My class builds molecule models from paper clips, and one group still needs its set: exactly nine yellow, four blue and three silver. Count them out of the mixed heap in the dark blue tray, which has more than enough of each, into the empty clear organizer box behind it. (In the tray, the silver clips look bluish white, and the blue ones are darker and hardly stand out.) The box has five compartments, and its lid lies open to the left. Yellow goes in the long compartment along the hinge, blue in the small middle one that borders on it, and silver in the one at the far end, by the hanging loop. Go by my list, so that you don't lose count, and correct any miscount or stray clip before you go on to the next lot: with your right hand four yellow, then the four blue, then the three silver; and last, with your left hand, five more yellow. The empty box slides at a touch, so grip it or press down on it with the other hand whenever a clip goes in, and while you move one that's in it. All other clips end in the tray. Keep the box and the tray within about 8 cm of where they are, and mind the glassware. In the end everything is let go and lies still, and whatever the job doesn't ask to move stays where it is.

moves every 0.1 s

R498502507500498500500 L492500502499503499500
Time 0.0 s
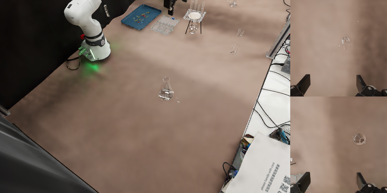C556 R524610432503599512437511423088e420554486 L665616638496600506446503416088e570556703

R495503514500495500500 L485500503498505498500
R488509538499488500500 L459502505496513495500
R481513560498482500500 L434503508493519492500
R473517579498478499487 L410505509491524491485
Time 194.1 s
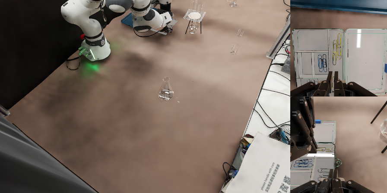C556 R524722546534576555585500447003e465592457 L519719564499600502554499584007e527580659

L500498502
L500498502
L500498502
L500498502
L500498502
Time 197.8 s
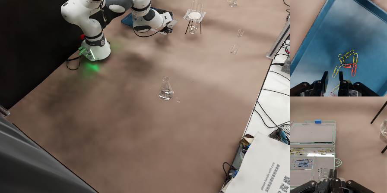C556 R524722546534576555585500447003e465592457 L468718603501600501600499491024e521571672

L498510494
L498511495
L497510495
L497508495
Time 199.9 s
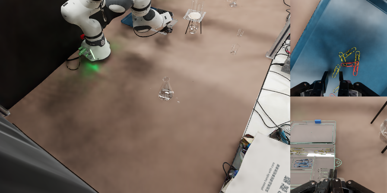C556 R524722546534576555585500447003e465592457 L468721602501600501600499490024e520574669

L501508501
L501507500
L500506500
L500505499e503503494
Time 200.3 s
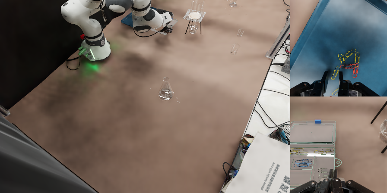C556 R524722546534576555585500447003e465592457 L468722602501600502600499490024e520574669

L500504499e503503495
L500504498
L501504498
L500504498
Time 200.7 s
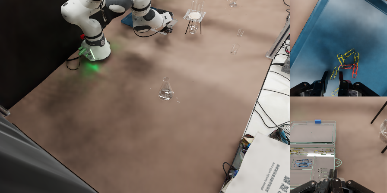C556 R524722546534576555585500447003e465592457 L469722602501600502600500490024e521574668

L498503499
L498502499
hold
hold
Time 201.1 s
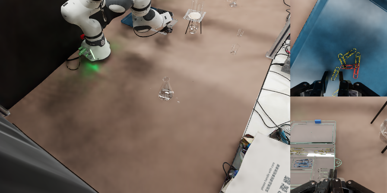C556 R524722546534576555585500447003e465592457 L468723602500600501600500490024e521575667

hold
hold
L500501500
L500502500
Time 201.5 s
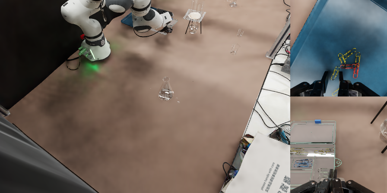C556 R524722546534576555585500447003e465592457 L468723602500600501600500491024e521575667

L500502501500501500483
L500502501500501500483
L500502501500501499485
L501502500
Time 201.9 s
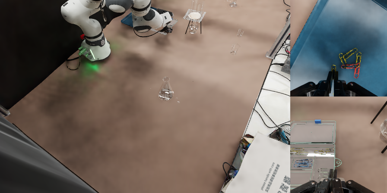C556 R524722546534576555585500447003e465592457 L468723602500600501599500490007e521575667

L501502500
L502502500
L502499500
L502496500
L502490501
L502484501
L505479498501496499500e511489507
L508473496501492499500e514486510
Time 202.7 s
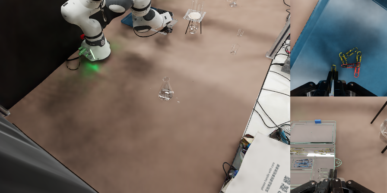C556 R524722546534576555585500447003e465592457 L468722601500600501600500492007e522574667

L530467482501480499500
L550463469501470499500
L568465458501462499500
L576469453502457500500
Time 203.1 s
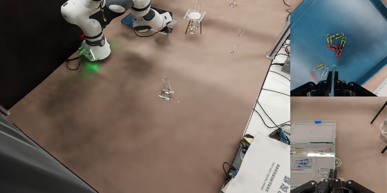C556 R524722546534576555585500447003e465592457 L482716591501600500598499522007e527572668

L576477453502455501500
L573483453502454501500
L568490454502455501500
L564496454502457502500e517512481
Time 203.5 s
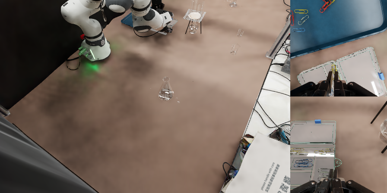C556 R524722546534576555585500447003e465592457 L508711576502600499577499564007e534572666

L551505459503465502500e514517477
L541514464503472503500
L521516475503482503500
L505515485503489503500
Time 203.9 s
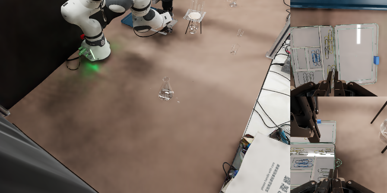C556 R524722546534576555585500447003e465592457 L524715566501600500557500582007e539575660

L494510493502495502500
L490506496502497502500
L490503497501498502500
L490501497
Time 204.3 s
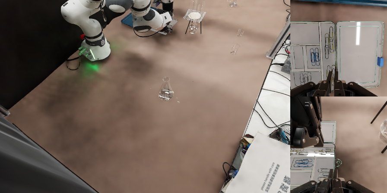C556 R524722546534576555585500447003e465592457 L524718566501600501555499583007e539578658

L490500497
L491499496
L491498496
L491497496
L491497496
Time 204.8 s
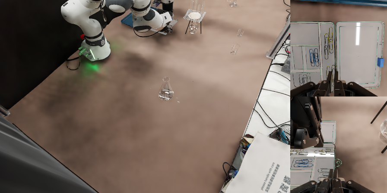C556 R524722546534576555585500447003e465592457 L524718566501600501555499584007e538578658

L491497496
L492498497
L496499498
hold
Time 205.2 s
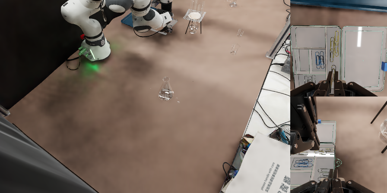C556 R524722546534576555585500447003e465592457 L521718565499600500553500585007e537578658

L502500500
L503500501
L502500501
hold
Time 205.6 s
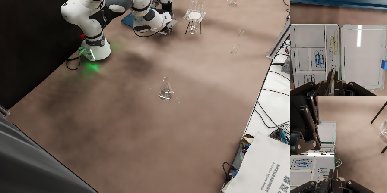C556 R524722546534576555585500447003e465592457 L522718565499600501554500584007e537579657

hold
hold
hold
L499500501500500500513
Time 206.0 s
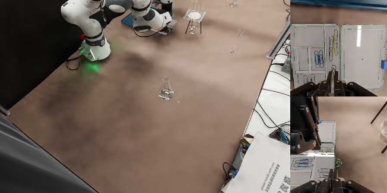C556 R524722546534576555585500447003e465592457 L522718565500600501554499584008e537579657

L499499501500500500513
L500496501500500500511
L500493501
L495489503500496500500
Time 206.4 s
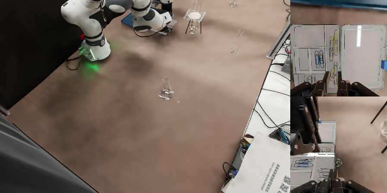C556 R524722546534576555585500447003e465592457 L522718565499600501554499584020e537579658

L491485506500492500500
L470482518500479500500
L451479530500468500500
L434481542500459500500
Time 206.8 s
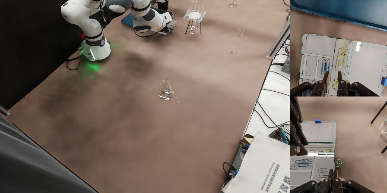C556 R524722546534576555585500447003e465592457 L512716567498600501536499593020e533578660

L426483551500454499500
L427489555500452499500
L431493554500451499500
L436500551499452500500e477491524
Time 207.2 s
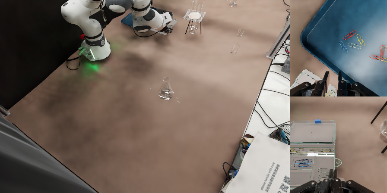C556 R524722546534576555585500447003e465592457 L485714580499600502489498599020e521575667

L439505547499452500500e478495520
L452511538499458500500
L462517529498464500500
L479518515498475500500
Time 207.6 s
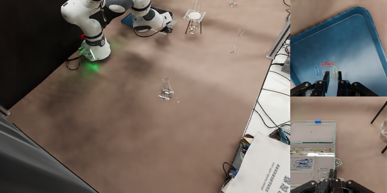C556 R524722546534576555585500447003e465592457 L468717592499600502451498587020e514576671

L493518505497483500500
L503512498497490500500
L505506495497493501500
L504502496498495501500
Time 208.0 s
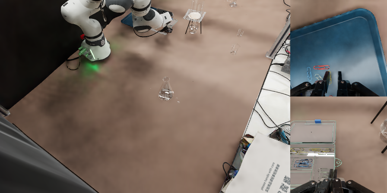C556 R524722546534576555585500447003e465592457 L467721593499600502443498582020e511578670

L502500497498496501500
L502500498498497501500
L502500498498497501500
L502500499498498500500
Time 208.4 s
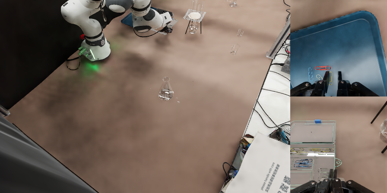C556 R524722546534576555585500447003e465592457 L467721593499600501441499581020e511578670

L503501500
L503501501
L503500501
L502499501
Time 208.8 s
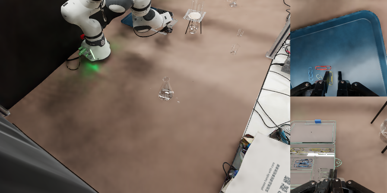C556 R524722546534576555585500447003e465592457 L467721593499600500440499580020e511578670

L501498500
L501498500
L501498500
L502500499
L503502497
L503502497
L502502498
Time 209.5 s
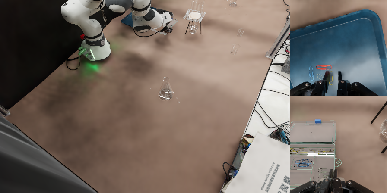C556 R524722546534576555585500447003e465592457 L468721592499600500440500580020e511578670

L501502498
L501502498
L501502498
L501502498
L501502499
L501502499
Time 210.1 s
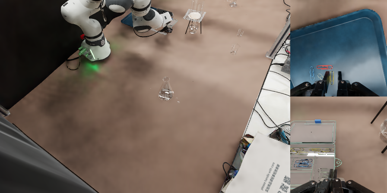C556 R524722546534576555585500447003e465592457 L468721592499600500441500580020e511578670

L500502499
L500502499
L499502500
L499502500
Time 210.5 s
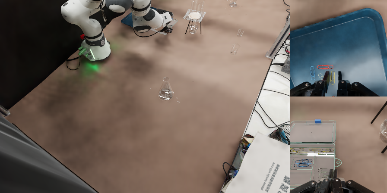C556 R524722546534576555585500447003e465592457 L468722592499600500441500580020e512578670

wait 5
L499501499
L499502499
L499502499
L499501499
hold
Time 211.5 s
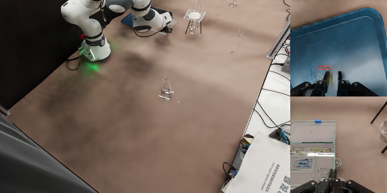C556 R524722546534576555585500447003e465592457 L468722592499600500441500581020e511578670

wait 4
L500502499
L500503499
L500502500
hold
hold
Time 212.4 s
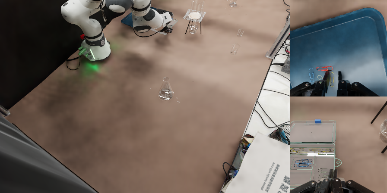C556 R524722546534576555585500447003e465592457 L468723592499600500441500580020e511579669

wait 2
L500501500
L500503500
L500503500500500501487
L500503500500500501487
L500502500500500500489
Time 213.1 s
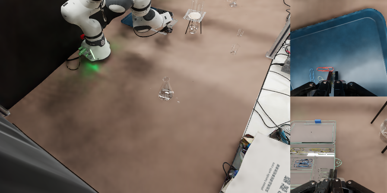C556 R524722546534576555585500447003e465592457 L468723592499600499441500580007e511579669

L500502502
L500502502
L500502502
L500500502
L500497502
L500493502
L500489502
L500484502
L500478502
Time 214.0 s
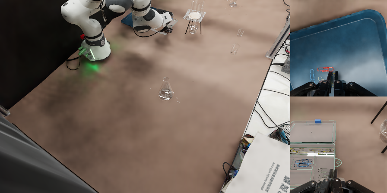C556 R524722546534576555585500447003e465592457 L467723591499600499441500580007e511579669

L510471496
L520465491
L528467487
L532472486
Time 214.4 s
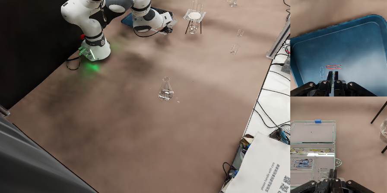C556 R524722546534576555585500447003e465592457 L471718587498600498440501580007e513577670

L525479492
L517485499
L508488504
L504488506
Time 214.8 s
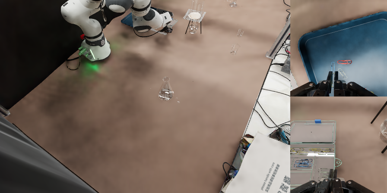C556 R524722546534576555585500447003e465592457 L475716584498600498439500580007e516576669

L504488507
L504488507
L503489505
L503491504
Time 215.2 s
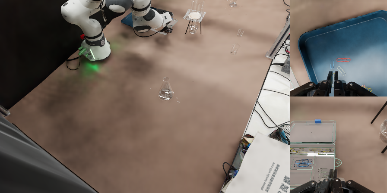C556 R524722546534576555585500447003e465592457 L475714585499600499440500580007e516575670

L503495503
L503499503
L503502503
L502502502
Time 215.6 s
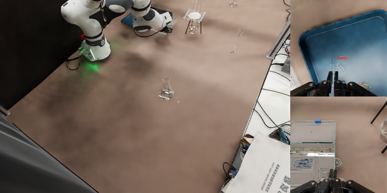C556 R524722546534576555585500447003e465592457 L476713586499600500441500581007e517574671

hold
hold
hold
hold
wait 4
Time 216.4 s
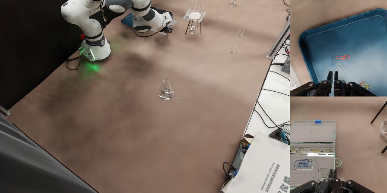C556 R524722546534576555585500447003e465592457 L476713586499600500441500581007e517574671

hold
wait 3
L504498498500506501500
L509494496500511501500
L529490486501528500500
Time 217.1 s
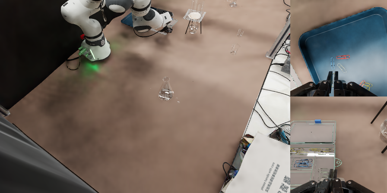C556 R524722546534576555585500447003e465592457 L477713585499600499448500585007e518574671

L548487476501542500500
L565489468501553500500
L573492466502558500500
L572499468503558500500
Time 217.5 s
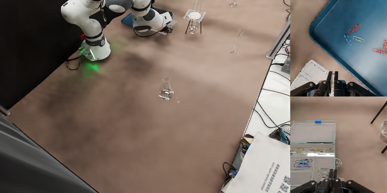C556 R524722546534576555585500447003e465592457 L496710575500600499499501600007e526573667

L567505470503557500500
L552512474503548501500
L538517477502539501500e529516475
L519519482502525501500
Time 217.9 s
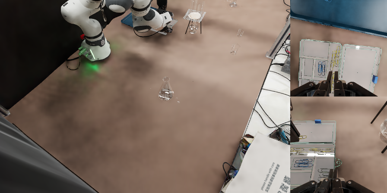C556 R524722546534576555585500447003e465592457 L515711570500600500546500589007e536573663

L504520486502514501500
L495520488501507501500
L492518489501503501500
L493516489
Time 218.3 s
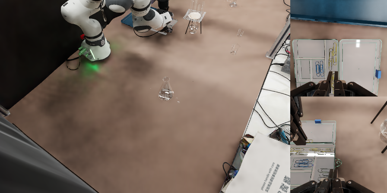C556 R524722546534576555585500447003e465592457 L516715569500600501554499584007e538575661

L495515489
L497512489
L497510489
L497509490
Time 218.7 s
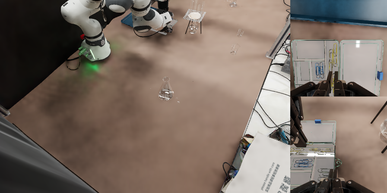C556 R524722546534576555585500447003e465592457 L516716569500600501554499584007e538576660

L497508490
L497508490
L497508491
L499507493
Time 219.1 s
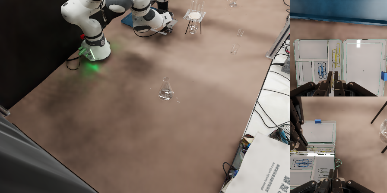C556 R524722546534576555585500447003e465592457 L515717567500600501554499584007e538578658

L500504496
hold
L500498501
L500497503
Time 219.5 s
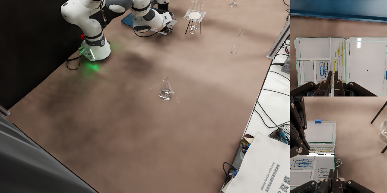C556 R524722546534576555585500447003e465592457 L515719566499600501554499584007e538579657

L500497504
L500497504
L501497504
L501497504
L501497504
L501497503
L501497503
L501497503
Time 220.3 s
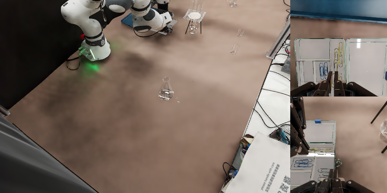C556 R524722546534576555585500447003e465592457 L515719566499600502554499584007e538579657

L501497502
L501498502
L501499502
L501500502
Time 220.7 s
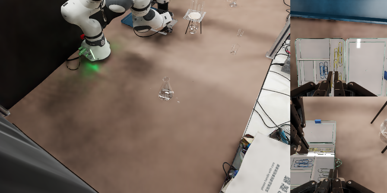C556 R524722546534576555585500447003e465592457 L515718566499600502554499584007e538579657

L501501502
hold
hold
hold
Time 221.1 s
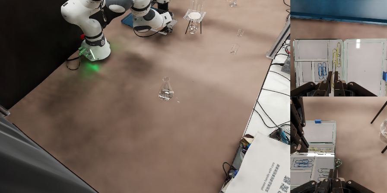C556 R524722546534576555585500447003e465592457 L515718567499600502554499584007e538578657

hold
hold
L500500499
L500499499
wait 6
L500500500499500500513
L500500500499500500513
